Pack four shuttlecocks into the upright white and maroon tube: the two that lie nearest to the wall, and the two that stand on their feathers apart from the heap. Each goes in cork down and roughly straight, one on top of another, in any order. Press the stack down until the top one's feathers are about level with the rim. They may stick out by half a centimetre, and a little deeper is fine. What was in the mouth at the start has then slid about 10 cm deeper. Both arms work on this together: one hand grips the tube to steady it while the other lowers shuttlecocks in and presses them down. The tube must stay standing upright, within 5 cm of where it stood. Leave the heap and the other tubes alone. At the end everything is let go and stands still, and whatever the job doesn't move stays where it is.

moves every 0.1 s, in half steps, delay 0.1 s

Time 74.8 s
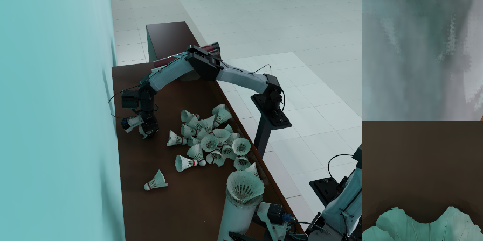C544 R468720468493600495463502593054 L534660331411502546546495589066

R492428499
R490400497497498508500
R492378481494496513500
R500372466492494515500
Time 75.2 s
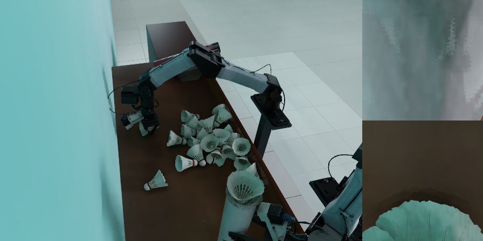C544 R469713468493600494462503593054 L534660331411502546546495589066

R517384448486492516500
R527400429484490516500
R533412414482486518500
R534414410480486518500
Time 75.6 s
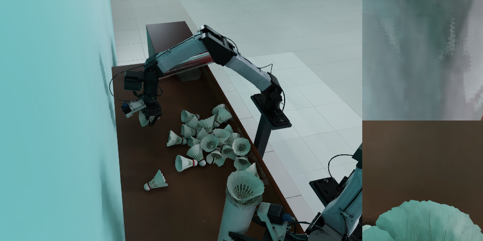C544 R472696462485598489459504591054 L534660331411502546546495589066

R536412412478488517500
R533410414477490519500
R533410414477490519500
R536410412478490517500
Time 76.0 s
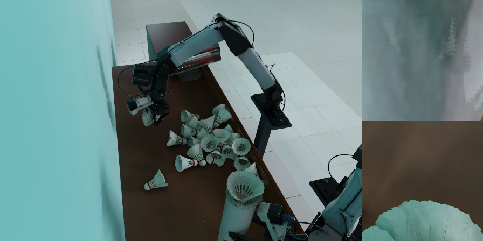C544 R478683449477595478452508587054 L534660331411502546546495589066

R537412414478488517500
R537412414478488517500
R537414414478490517500
R539414414478490515500
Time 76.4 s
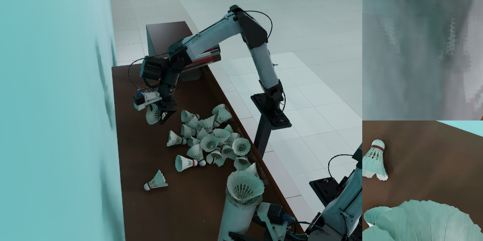C544 R484669434468589466444511582054 L534660331411502546546495589066

R541416417478490515500
R541416417478490515500
R541416417478490515500
R541416417478490515500
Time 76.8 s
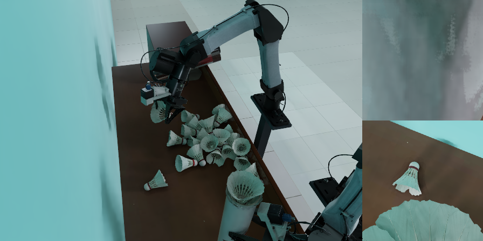C544 R489658422463582457439513578054 L534660331411502546546495589066

R541418419478490515500
R542418421480490514500
R542420421480490514500
R542418421480490514500
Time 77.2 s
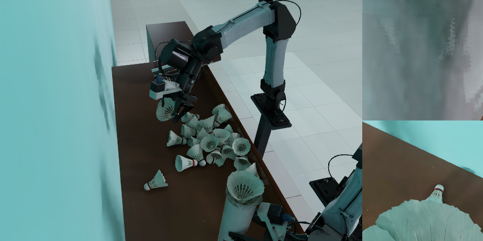C544 R496644407458573445431514571054 L534660331411502546546495589066

R542416423480490514500
R542416423480490516500
R538410422478490517500
R536404422478490517500
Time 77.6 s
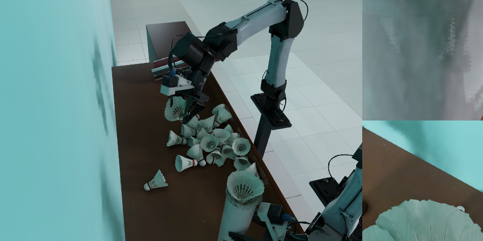C544 R503633394458563435425515564054 L534660331411502546546495589066

R534402424480492518500
R532392423477494521500
R532386423477494523500
R531384427477494521500
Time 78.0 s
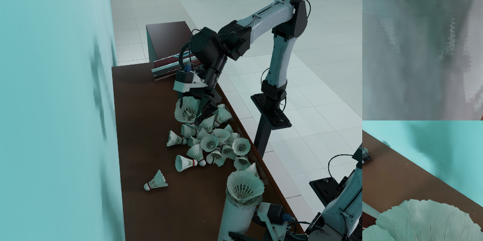C544 R509625382459555427420516558054 L534660331411502546546495589066

R531386427477494521500
R530388427477496521500
R530396425479496522500
R528402425479496520500
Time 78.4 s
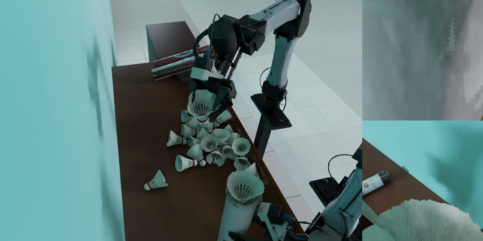C544 R517607368459540418414512549054 L534660331411502546546495589066

R526420423482496518500
R522442420486496514500
R523468418489498511500
R523480418489498511500
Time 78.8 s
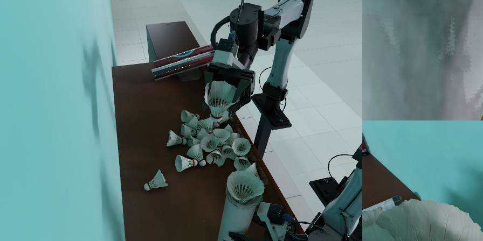C544 R523596355461527412410508543054 L534660331411502546546495589066

R524494420491500509500
R524500420491500507500
R511500445495504505500
R508500451495504505500
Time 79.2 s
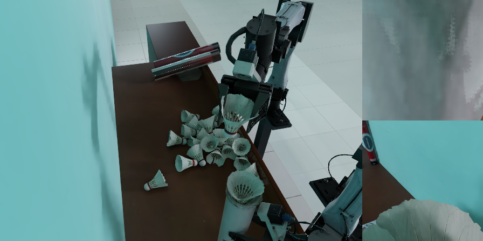C544 R529596344463522410408506539054 L534660331411502546546495589066

R506496450493504505500
R511494447493502505500
R505500458496502503500
R503500464496504503500
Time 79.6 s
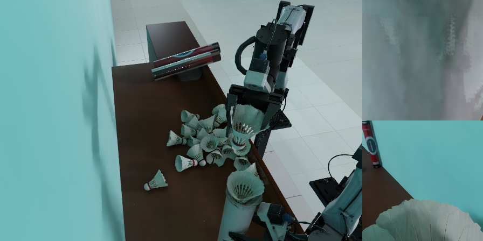C544 R532597337464520409408505538054 L534660331411502546546495589066

R500496468496504503500
R504496466496504503500
R502496468496502503500
R502498470496502503500
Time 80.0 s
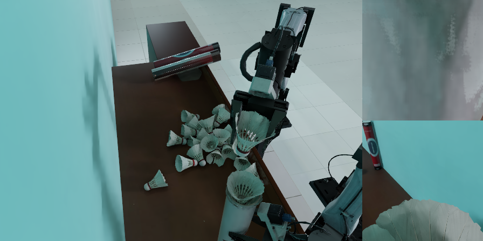C544 R533597334463518409408504538054 L534660331411502546546495589066

R497496475496504503500
R499496476
R501496474496502503500
R499496474
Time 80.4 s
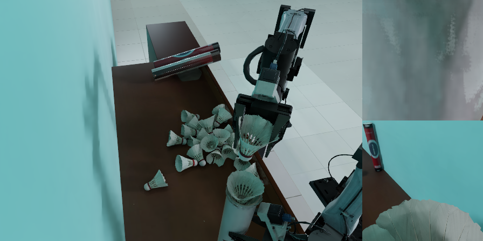C544 R534597332463516408408504538054 L534660331411502546546495589066

R499498478
R496500481
R496496483
R494496485
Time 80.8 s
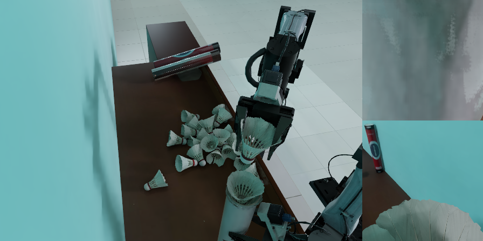C544 R535597331463516408407504538054 L534660331411502546546495589066

R494496485
R494496485
R494496485
R494496485
R494496485
R495500489
R499500494
hold
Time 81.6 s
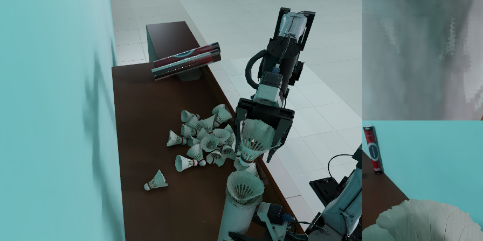C544 R534597330463515408408504538054 L534660331411502546546495589066

R500496498
R500496498
R500496498
hold
hold
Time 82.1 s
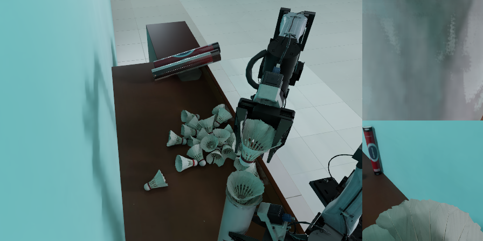C544 R534597330462515409408504539054 L534660331411502546546495589066

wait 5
R502510498
R504522499
R508552497
R508588499508500497500
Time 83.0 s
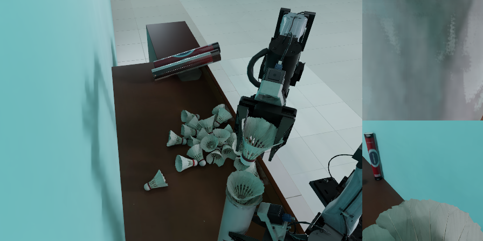C544 R534596328462510408408503538054 L534660331411502546546495589066

R508604503511500495500
R505598507508502497500
R503596508506502497500
R503596510506500497500
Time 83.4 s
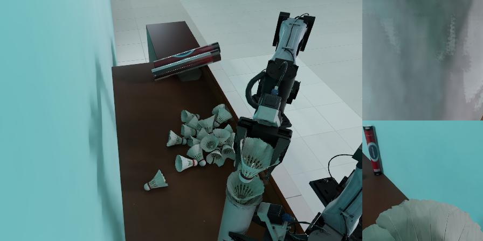C544 R535610327462511408408503538054 L534660331411502546546495589066

R503600510508500497500
R503598508509500495500
R501586506511500495500
R501582506511500495500
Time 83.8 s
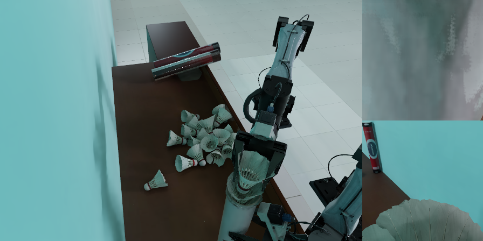C544 R535619328462510408408503539054 L534660331411502546546495589066

R503576508509500495500
R503580508511500495500
R501582506513500494500
R501576506513500494500
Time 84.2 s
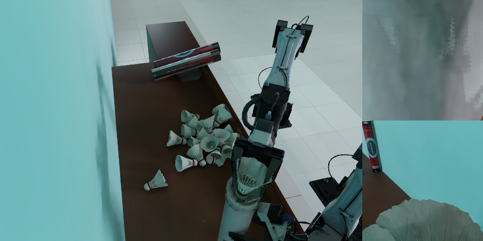C544 R535623328462509408408503539054 L534660331411502546546495589066

R503566506513500496500
R503566508513500494500
R503572508513500494500
R503578508513500494500
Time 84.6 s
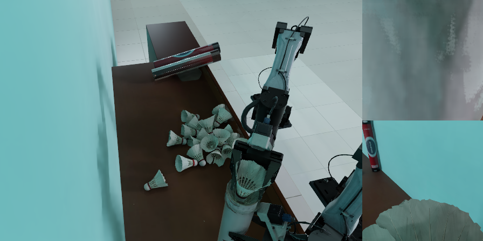C544 R535624328462508408408503539054 L534660331411502546546495589066

R503582506515500494500
R503582506517500492500
R503582506517498492500
R503582506519498492500
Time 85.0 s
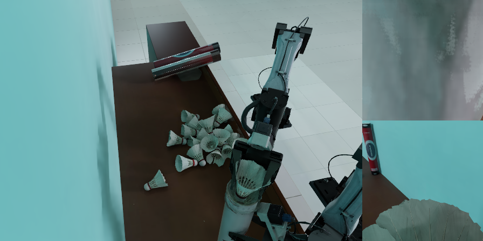C544 R535624328461506408408503539054 L534660331411502546546495589066

R505582507519498492500
R505582507519498492500
R505582507519498492500
R505582507519498492500
R505582507519498490500
R505582507519498490500
R505580507517498490500
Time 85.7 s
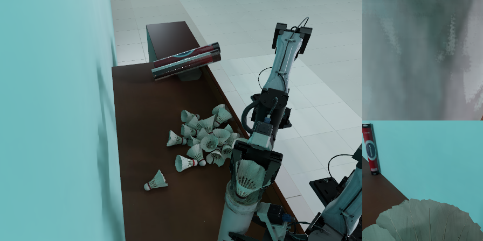C544 R535624328461505408408503539054 L534660331411502546546495589066

R503580506517498490500
R503534506517498490528
R503486506517500490528
R503448506513500492514
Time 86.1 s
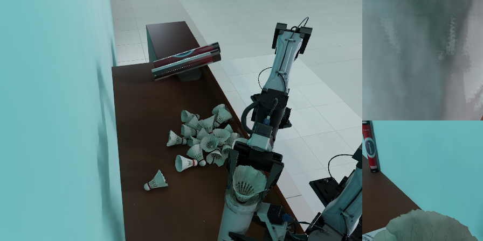C544 R535630329461517409408502540081 L534660331411502546545495589066

R502380502494500499500
R505370509483498504500
R511398522483498504500
R521422543486498502500
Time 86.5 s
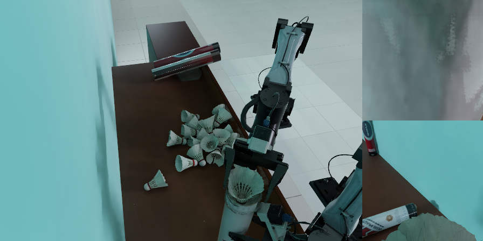C544 R535623328462520410408502540081 L534660331411502546545495589066

R527432560488498502500
R534440579490498501500
R537440587490500501500
R529452586492502499500
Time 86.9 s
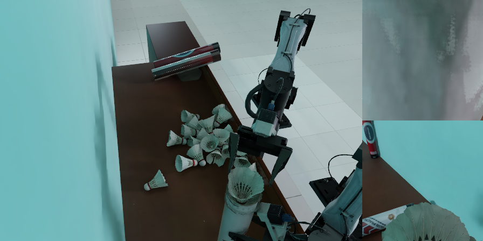C544 R538619336462519410408502540081 L534660331411502546545495589066

R520464581497502496500
R501492571503506490500
R484514564508508487500
R466530562510512483500
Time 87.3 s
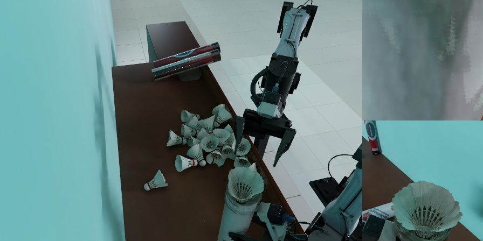C544 R541619347461524411409504541081 L534660331411502546545495589066

R456536561510514481500
R456534557511514479500
R457532555511514479500
R457534553511512479500
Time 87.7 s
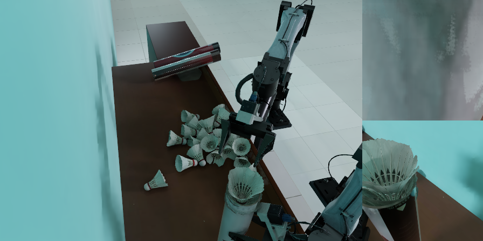C544 R534630355457539419414508550081 L534660331411502546545495589066

R457538549511512479500
R458544547511512479500
R456550543513512477500
R454556543515514478500
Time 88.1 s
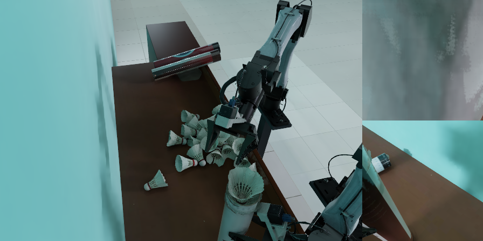C544 R528637362455549425418511556081 L534660331411502546545495589066

R452550540515514478500
R451536536510514481500
R447528534508514483500
R449530534508514483500
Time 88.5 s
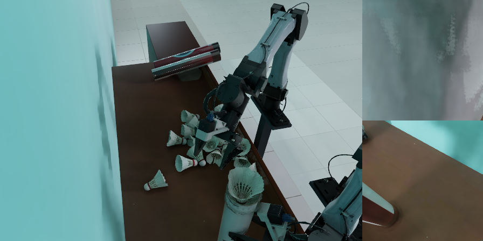C544 R521651371457566438425513565081 L534660331411502546545495589066

R449534534510514481500
R449536534510514481500
R447536534510514483500
R447536534510514483500
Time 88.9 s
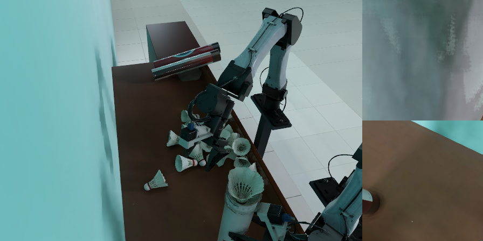C544 R514661378461577450432513572081 L534660331411502546545495589066

R447536536512514483500
R445536533512514483495
R445536535512514483495
R445538535512514483500
